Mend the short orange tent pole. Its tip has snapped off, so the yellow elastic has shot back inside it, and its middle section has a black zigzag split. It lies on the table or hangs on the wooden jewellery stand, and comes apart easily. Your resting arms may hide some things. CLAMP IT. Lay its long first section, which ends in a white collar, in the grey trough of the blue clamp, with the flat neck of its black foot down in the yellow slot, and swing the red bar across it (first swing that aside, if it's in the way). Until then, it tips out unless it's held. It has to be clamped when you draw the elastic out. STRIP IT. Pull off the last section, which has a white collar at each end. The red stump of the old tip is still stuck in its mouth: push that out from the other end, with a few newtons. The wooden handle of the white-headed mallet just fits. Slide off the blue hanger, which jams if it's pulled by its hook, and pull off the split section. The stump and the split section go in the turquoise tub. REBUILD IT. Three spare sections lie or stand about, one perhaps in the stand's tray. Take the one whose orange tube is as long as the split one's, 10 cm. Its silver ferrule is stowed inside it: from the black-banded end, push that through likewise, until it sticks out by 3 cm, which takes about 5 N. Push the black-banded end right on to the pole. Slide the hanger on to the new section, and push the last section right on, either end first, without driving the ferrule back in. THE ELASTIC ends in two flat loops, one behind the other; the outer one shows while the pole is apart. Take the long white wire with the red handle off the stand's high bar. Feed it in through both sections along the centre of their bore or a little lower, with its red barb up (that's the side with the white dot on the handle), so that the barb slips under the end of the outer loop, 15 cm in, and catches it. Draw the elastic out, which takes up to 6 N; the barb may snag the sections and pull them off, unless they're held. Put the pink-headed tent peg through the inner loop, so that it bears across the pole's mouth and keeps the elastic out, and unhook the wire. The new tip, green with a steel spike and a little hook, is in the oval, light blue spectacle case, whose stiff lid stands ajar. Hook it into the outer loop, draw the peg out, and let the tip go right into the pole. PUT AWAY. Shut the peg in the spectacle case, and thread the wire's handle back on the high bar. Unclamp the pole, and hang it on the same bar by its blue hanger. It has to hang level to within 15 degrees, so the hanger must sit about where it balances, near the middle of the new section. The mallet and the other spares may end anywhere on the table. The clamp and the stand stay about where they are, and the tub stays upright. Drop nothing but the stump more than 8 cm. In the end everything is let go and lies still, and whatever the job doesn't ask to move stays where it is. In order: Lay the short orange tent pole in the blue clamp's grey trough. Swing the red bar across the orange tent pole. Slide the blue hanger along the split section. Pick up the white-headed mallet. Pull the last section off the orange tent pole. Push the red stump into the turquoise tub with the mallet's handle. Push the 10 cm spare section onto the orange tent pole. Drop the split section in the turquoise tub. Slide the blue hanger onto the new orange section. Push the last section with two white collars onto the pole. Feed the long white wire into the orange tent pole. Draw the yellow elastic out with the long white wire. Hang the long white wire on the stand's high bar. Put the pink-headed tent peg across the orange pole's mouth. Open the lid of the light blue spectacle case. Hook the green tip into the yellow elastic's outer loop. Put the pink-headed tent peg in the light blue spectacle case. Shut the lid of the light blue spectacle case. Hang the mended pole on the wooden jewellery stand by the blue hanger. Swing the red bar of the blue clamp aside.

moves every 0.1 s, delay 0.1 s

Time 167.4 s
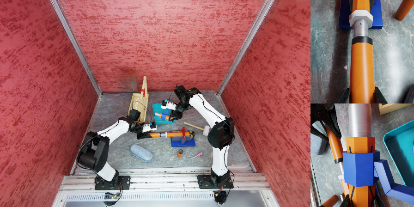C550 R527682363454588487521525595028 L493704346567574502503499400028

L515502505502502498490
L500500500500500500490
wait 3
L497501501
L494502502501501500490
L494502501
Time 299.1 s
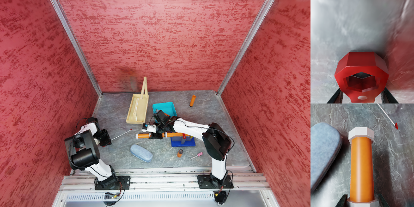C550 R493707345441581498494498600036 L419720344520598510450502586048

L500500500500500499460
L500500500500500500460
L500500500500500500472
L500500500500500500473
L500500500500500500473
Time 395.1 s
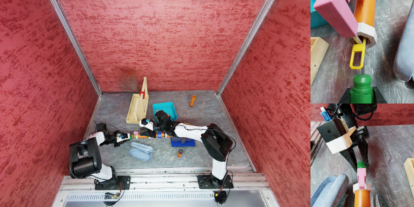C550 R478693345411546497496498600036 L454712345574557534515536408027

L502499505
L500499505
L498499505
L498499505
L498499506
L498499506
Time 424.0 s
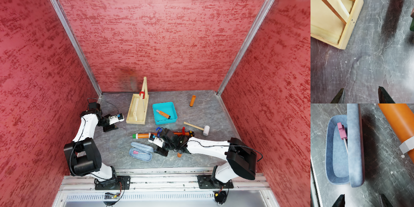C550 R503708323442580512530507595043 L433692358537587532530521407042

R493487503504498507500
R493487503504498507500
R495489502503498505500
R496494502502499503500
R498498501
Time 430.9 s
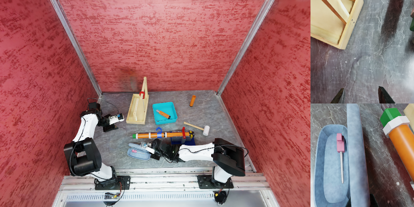C550 R491712325441571539526471592016 L433692358537587532530521407042

R509502504516503494490
R510503503515503494490
R510504503515503494490
R510505502515503494490
R509505502515503493490
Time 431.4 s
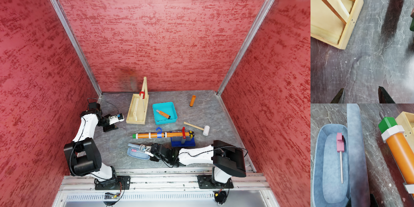C550 R491710325442565549525457587016 L433692358537587532530521407042

R509507502515504493490
R510508502515504493490
R511511499513503492490
R512514496512502492490
R512514497508502492490
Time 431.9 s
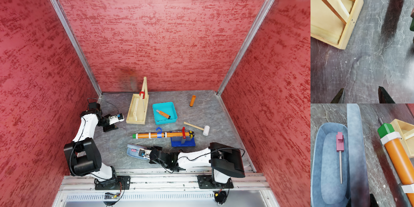C550 R490710323444559558524445580016 L433692358537587532530521407042

R512513500506502493490
R512511503504502494490
R512510503504502494490
R512510503503502495521
R512510503503503495521
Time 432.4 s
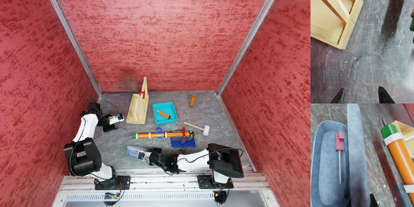C550 R490711323445558560523442578018 L433692358537587532530521407042

R511509502502502495518
R508507501502501496500
R505505500501500497500
R503504499
R506497492
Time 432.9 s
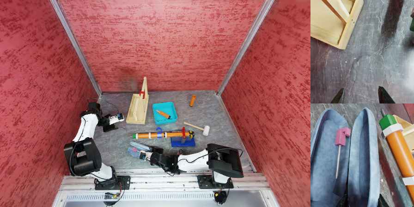C550 R493713324448558563522439576036 L433692358537587532530521407042

R511491486
R516485481
R518477481
R513480488499502502500
R509489495498503501500
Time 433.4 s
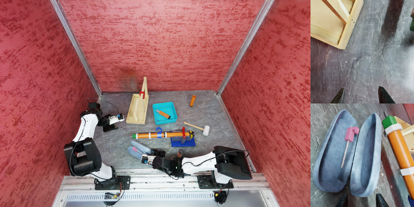C550 R496708317447558562520438576036 L433692358537587532530521407042

R507498500498503499500
R506499501498502499500
R503497501
R502496501
R501495501
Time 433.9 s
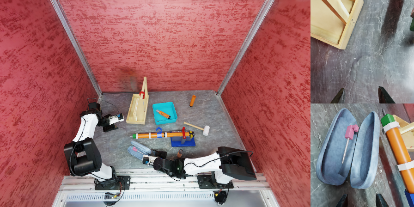C550 R498709317449560562520438576036 L433692358537587532530521407042

R500494501
R499495500
R498497500
R498498500
R498499500
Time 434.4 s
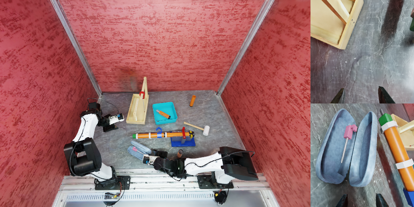C550 R499708317449560562521439576036 L433692358537587532530521407042

R498498500
R498499500
R498498500
R498498499
R498498499
R498499500
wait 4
R490489508493502497464
R479479515487504493464
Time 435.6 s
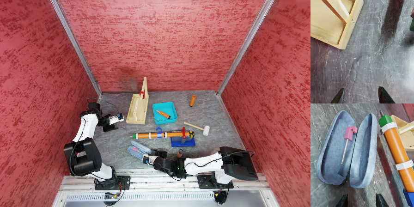C550 R498707317449561561520440577016 L433692358537587532530521407042

R478469520481506491485
R489478517477507486500
R508498509473506480500
R516510505471507477500
R519518502470507477500
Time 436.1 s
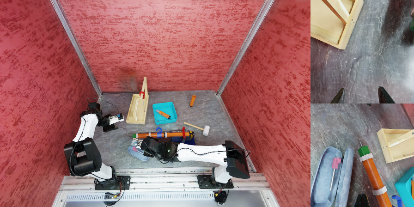C550 R485686327454573551527457586000 L433692358537587532530521407042

R517521501470508479500
R515529500470509480500
R512535500470510481500
R511539500471511482500
R511540499471512483500
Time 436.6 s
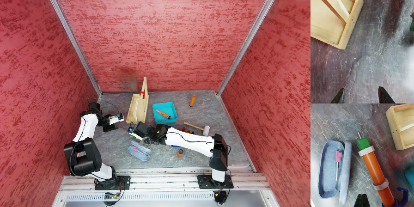C550 R484687332471591530533480592000 L433692358537587532530521407042

R513539498473512485500
R514537497475512486500
R516537496481509488500
R516537496486506490500
R514530493491503492500
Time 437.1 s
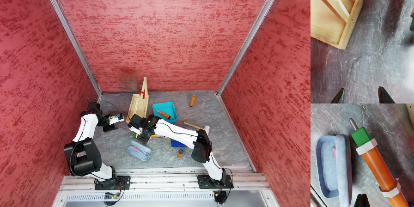C550 R485695335483598512544497590000 L433692358537587532530521407042

R511525493493501493500
R508527492494500494500
R506531492495500494500
R506536492496500494500
R505536493496500495500
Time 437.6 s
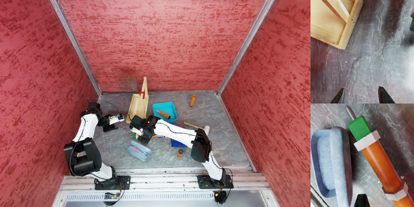C550 R486700334485598509545499590000 L433692358537587532530521407042

R502531493497500496500
R499525491497500497500
R497520488497500497500
R496519484497500496500
R496519481497500495500
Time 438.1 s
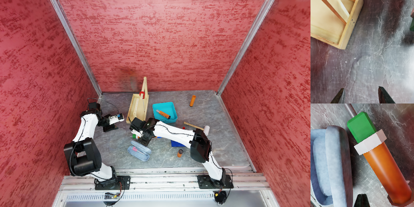C550 R484703333484598509545499589000 L433692358537587532530521407042

R497519482497500494500
R497518484497500494500
R496516486497501495500
R499509489497501495514
R501504491497501494509
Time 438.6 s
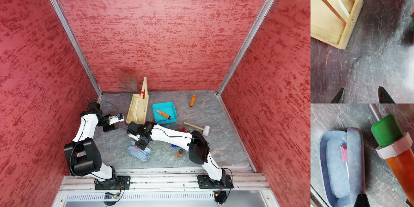C550 R480704328483598508544500590002 L433692358537587532530521407042

R504498496497501494506
R507495500497501493500
R506499494497500492500
R504504489497500491500
R505511485496500491500
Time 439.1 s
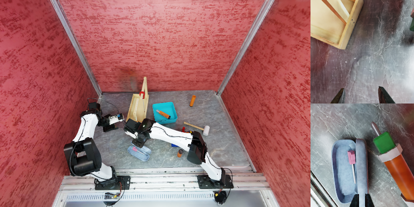C550 R477696329480598509545501589008 L433692358537587532530521407042

R505516484496500491500
R505517484497500491500
R503516487497500492500
R502515488498500492500
R504516491498500493500
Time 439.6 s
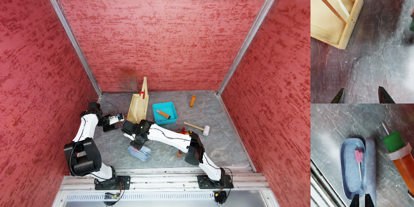C550 R475695325482598507544502590008 L433692358537587532530521407042

R506516493498500493500
R508517495498500492500
R508517496498501492500
R508517496498501493500
R508517496498500493500
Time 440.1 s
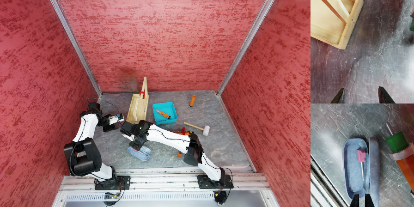C550 R475695324483598507545501589008 L433692358537587532530521407042

R507515496498500494500
R506513496499500494500
R505509497499500496500
R503504498
hold
